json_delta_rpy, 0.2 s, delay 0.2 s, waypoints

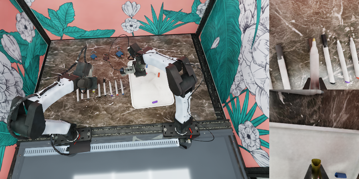R 353 -80 63, 19 15 -97, 97 15 21, 11. L 284 184 79, 42 -18 -89, -6 -98 16, 11. Camera -193 -45 888, 47 -1 -88, -6 -100 -2

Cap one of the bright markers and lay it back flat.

{"right": {"position": {"x": 1.9, "y": 43.4, "z": 29.5}, "rotation": {"roll": 4.1, "pitch": -19.2, "yaw": 17.2}, "grip": 0.00}, "left": {"position": {"x": -11.1, "y": -56.1, "z": 5.1}, "rotation": {"roll": -13.8, "pitch": 5.9, "yaw": -19.1}, "grip": 0.00}}
